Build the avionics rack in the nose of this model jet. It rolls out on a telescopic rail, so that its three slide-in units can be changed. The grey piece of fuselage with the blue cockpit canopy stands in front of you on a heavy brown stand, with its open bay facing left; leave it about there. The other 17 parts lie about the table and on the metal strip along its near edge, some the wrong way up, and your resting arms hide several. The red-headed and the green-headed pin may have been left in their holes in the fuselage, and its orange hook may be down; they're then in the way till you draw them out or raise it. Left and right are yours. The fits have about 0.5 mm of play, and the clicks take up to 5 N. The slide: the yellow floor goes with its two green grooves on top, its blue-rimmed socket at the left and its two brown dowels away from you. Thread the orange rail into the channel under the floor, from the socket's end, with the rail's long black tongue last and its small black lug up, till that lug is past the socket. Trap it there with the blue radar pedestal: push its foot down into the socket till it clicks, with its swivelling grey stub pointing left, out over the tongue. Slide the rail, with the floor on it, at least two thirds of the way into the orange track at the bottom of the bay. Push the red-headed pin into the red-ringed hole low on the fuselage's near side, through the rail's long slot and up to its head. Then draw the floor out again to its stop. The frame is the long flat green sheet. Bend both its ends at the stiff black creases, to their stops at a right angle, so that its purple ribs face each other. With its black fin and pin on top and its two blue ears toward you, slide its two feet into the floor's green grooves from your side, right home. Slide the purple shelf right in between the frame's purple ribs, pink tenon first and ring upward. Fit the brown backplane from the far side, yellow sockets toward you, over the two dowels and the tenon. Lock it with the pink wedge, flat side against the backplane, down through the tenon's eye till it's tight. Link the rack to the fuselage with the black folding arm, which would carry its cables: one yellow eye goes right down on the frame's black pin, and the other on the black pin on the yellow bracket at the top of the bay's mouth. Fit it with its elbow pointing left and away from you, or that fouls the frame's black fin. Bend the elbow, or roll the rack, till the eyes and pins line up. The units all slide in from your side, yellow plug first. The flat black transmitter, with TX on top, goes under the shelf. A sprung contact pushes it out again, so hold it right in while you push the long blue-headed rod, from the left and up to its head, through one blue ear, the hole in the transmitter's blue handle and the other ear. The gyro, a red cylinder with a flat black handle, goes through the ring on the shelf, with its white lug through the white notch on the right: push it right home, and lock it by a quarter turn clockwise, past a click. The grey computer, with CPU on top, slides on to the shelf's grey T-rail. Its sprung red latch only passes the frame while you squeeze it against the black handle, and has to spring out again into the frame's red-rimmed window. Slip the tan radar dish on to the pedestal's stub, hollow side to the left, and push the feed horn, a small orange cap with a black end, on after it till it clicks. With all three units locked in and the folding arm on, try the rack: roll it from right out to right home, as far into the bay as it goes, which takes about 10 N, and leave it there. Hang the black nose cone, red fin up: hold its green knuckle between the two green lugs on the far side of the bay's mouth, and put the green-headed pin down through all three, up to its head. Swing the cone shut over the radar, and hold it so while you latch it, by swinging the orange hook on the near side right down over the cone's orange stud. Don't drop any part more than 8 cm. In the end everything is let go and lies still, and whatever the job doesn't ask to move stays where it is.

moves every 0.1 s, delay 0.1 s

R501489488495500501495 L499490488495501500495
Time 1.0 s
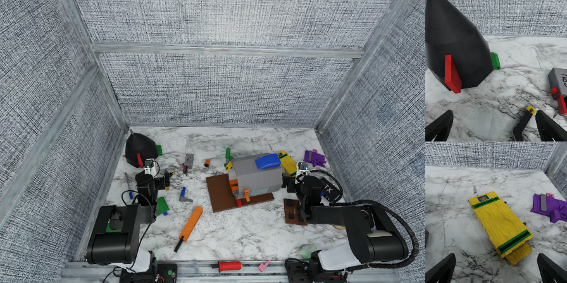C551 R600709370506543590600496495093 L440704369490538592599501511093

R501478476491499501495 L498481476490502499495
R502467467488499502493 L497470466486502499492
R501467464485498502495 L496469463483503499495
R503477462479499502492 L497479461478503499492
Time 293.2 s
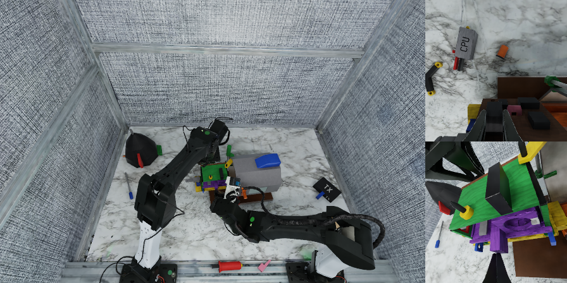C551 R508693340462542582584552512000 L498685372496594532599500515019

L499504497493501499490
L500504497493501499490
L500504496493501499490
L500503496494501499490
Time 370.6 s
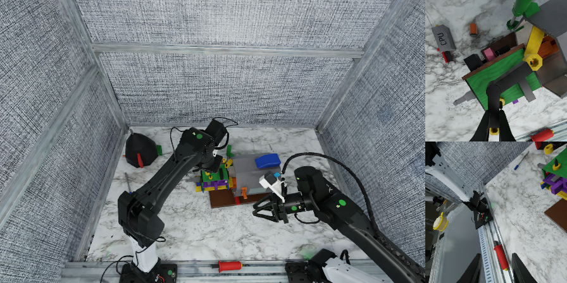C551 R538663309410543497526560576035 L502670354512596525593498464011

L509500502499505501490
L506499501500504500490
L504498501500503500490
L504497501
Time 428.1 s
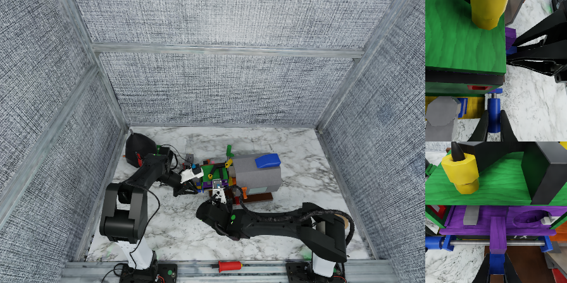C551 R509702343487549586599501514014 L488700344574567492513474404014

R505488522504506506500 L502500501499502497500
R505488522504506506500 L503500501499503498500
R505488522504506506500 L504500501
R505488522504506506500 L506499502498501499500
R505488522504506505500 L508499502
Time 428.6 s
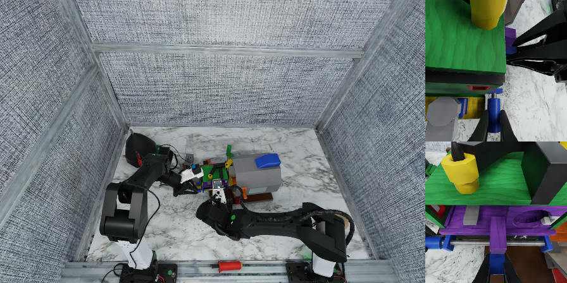C551 R509702343487549586599501514014 L488700344574567492512474404014

R505488522504506505500 L510498502499501498500
R505488522504506506500 L510497502500502497500
R505488522504506506500 L510496502500502496500
R505488522504506505500 L511495502500502496500
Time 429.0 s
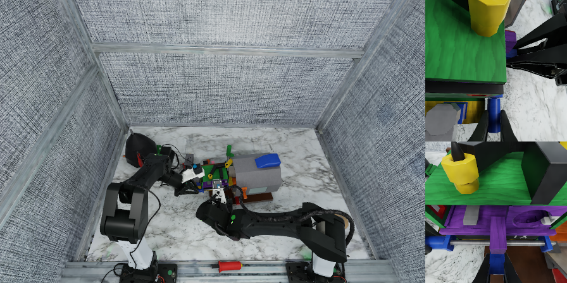C551 R509702343487549586599501514014 L489700344574566492512474404014

R505488522504506505500 L512494502501502495500
R505488522504506506500 L512494502500502495500
R505488522504506506500 L512494502501502495500
R505488521504506505500 L512494502501502495500
R505488522504506506500 L512494502501502495500
R505488522504506506500 L511495502501502495500
R505488522504506505500 L512494501501503495500
R505488522504506505500 L512494501501503495500
R505488522504506506500 L511494502501502495500
R505488522504506506500 L506497501501501498500
R505488522504506506500 L501500501501500500500
R505488522504506506500
R505488521504506506500
R505488522504506506500 L502500500501501500514
R505488522504506506500 L502500500501501500508
R505488522504506506500
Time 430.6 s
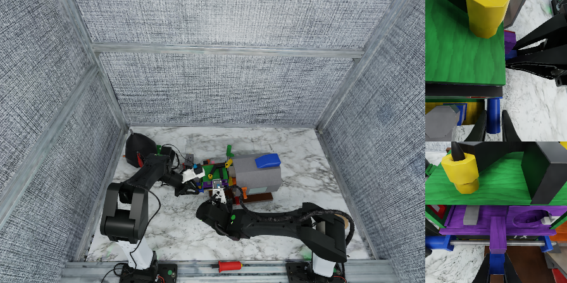C551 R509702343487549586599501514014 L490700344574566491512474404021

R505488522504506505500 L499500502
R505488522504506506500 L499500502
R505488522504506506500
R505488522504506505500
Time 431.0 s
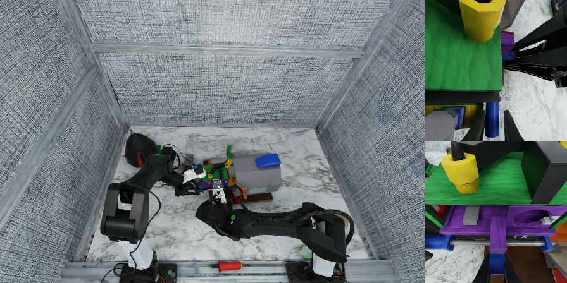C551 R509702343487549586599501514014 L490700344574566491511475404022

R505488522504506506500 L491493502
R505488522504506506500 L484487503
R505488522504506505500 L479480503
R505488522504506505500 L476476504
R505488522504506506500 L483483500
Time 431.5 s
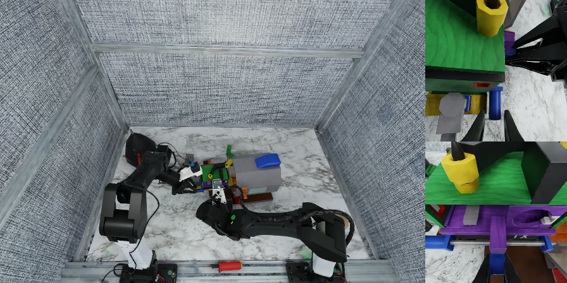C551 R509702343487549586599501514014 L486697345574566493512475404022

R505488522504506506500 L491491496
R505488522504506505500 L497496495
R505488521504506505500 L498497497
R505488522504506506500 L498497499
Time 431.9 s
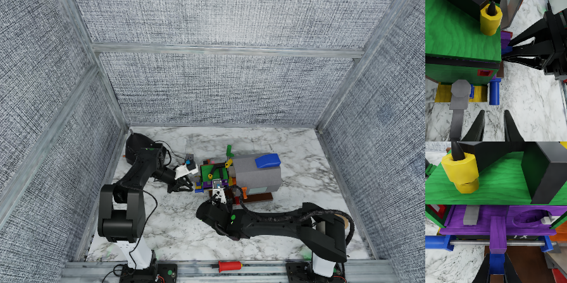C551 R509702343487549586599501514014 L483694345575566492512475404022

R505488522504506506500 L498497500
R505488521504506505500 L499498501
R505488522504506506500 L499499502
R505488522504506506500
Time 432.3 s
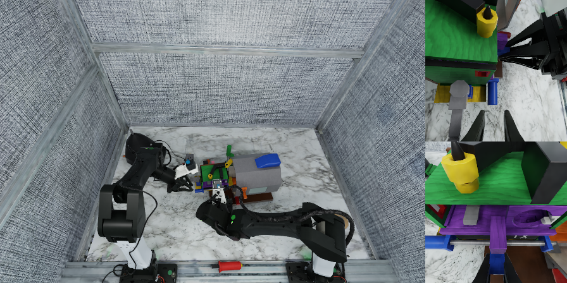C551 R509702343487549586599501514014 L483693345575566491511475404022

R505488522504506506500 L499501501
R505488522504506506500 L499502500
R505488522504506506500 L499502500
R505488522504506505500 L499503500
R505488522504506506500 L499502500
R505488522504506506500 L499502500
R505488522504506505500 L500502500
R505488522504506505500 L500502500
R505488522504506506500 L500502500
R505488522504506506500 L500502500
R505488522504506506500 L500502500
R505488522504506505500
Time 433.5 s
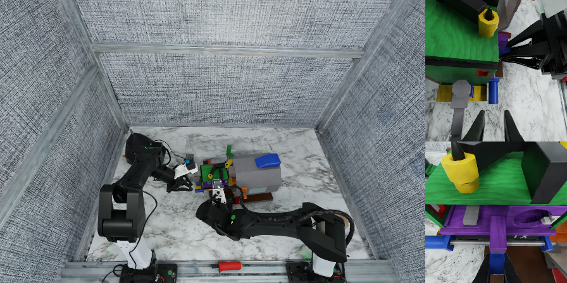C551 R509702343487549586599501514014 L483693345575566491511475404022

R502495511502503503500
R500500502500501501500
R500501500499500500500
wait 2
R500501501500501500516
R500501501500501500516
R500500501500500500510
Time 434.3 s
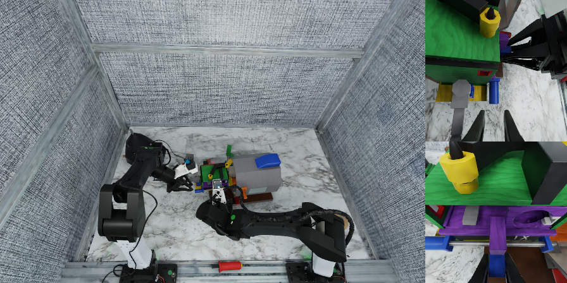C551 R509703343488549586599500513029 L483693345574566491511475404022

R499496500
R499495500
R499495500
R499491493
R500488487
R501486483
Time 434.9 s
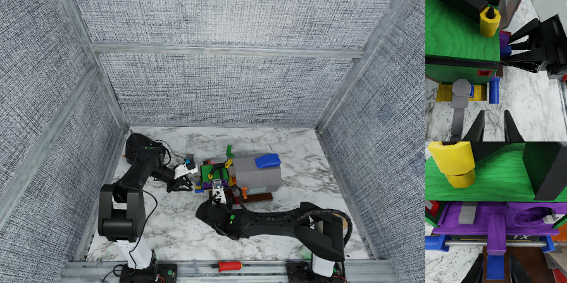C551 R510704343489550586599499513029 L483693345574566491511475404022

R502485486
R502485487
R504486489
R504486488
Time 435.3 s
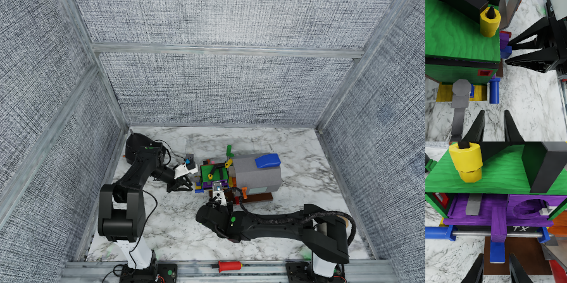C551 R510702340488551585599500514029 L483693345574566491511475404022

R504485488502502502500
R504484489502502502500
R504483490503503502500
R504484492503503501500
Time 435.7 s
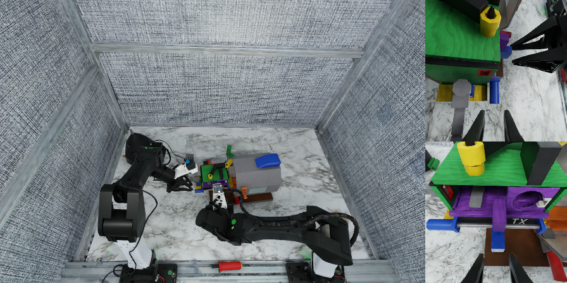C551 R510701337487552585599501515029 L483693345574566491511475404022

R504486494503502501500
R505488496503502501500
R505489497503502501500
R505490497503502500500
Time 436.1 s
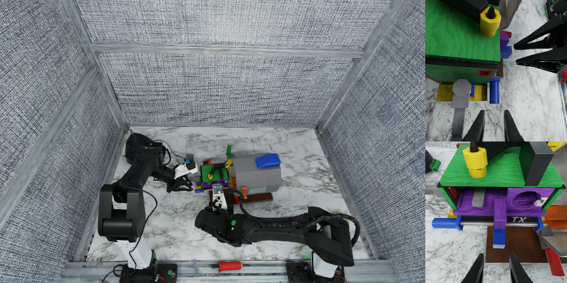C551 R509700336487552585599501514029 L483693345574566491511475404022

R505490497503502500500
R504491498
R503494499
R502498500
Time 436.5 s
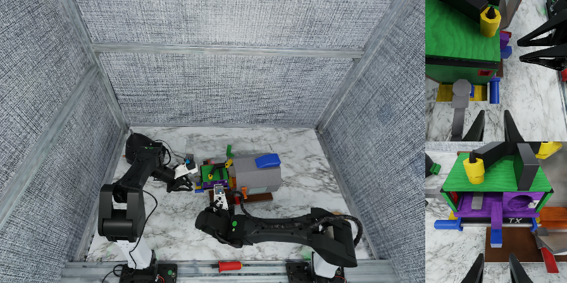C551 R510698335488550586599501513029 L483693345574566491511475404022

hold
hold
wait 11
R507479495493489496500
R514457490486478491500
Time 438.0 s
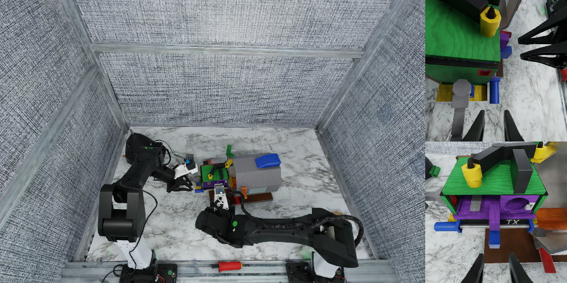C551 R511697335488549586599501513029 L483693345574566491511475404022

R526442480483467488500
R535440474483461486500
R541456473483458485500 L513502478501501506505
R544472474483457484500 L527503456502503511505
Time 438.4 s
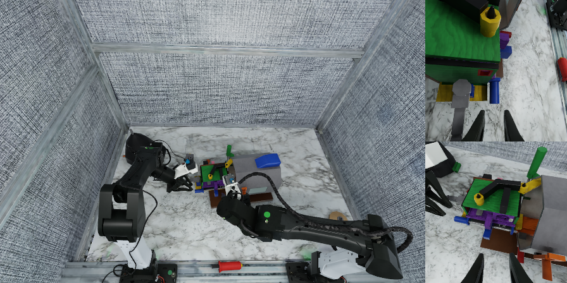C551 R520676330470559575593500538029 L483693345574567491511475404023

R545479480481458487500 L537502438503504516509
R543476482480458491500 L539495439507503518507
R523483482484466495500 L536497446508500519509
R504494479489474497500 L534502448507498520506
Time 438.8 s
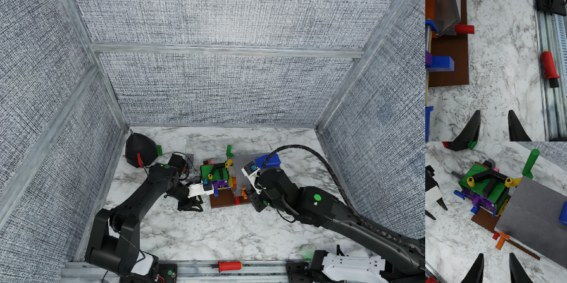C551 R540663331457573552577500564029 L497694320560579484503478402035

R491505477492480498500 L533508450507496520508
R491505485494487499500 L533511451508494519506
R491501491497491501500 L532520455510491516508
R491499495498493502500 L532527459512490513505
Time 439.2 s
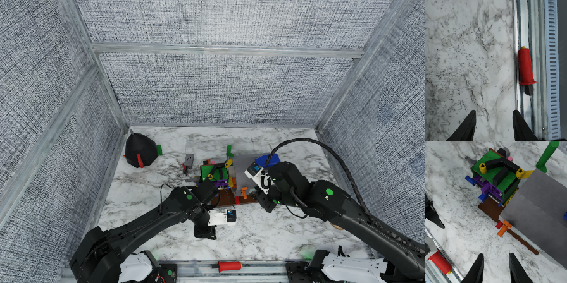C551 R540665326453578542568501573029 L508697300542589483498482402043

R493497497499495502500 L531534464515488510506
R495497499499498502500 L534538468516488507500
R497496501 L532534478515488503500
R499497502 L530526487513488500500
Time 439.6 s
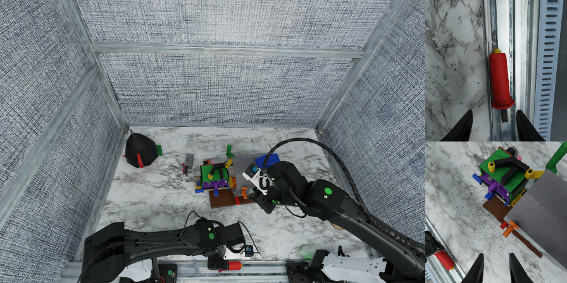C551 R538665324450578538564503577029 L517712279523597493497493400050

R500499502 L524510500510489495500
L518500507508491494500
L513494510506493493500
L510494508504495494500
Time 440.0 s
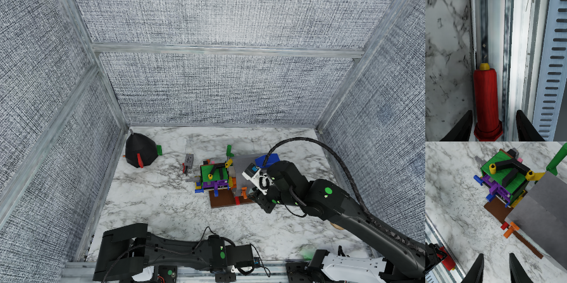C551 R538665324450578538564503577029 L520715278523597500504499400050

L509494507503497495500
L507495506503498496500
L506495504503498496500
L504496503502499497500
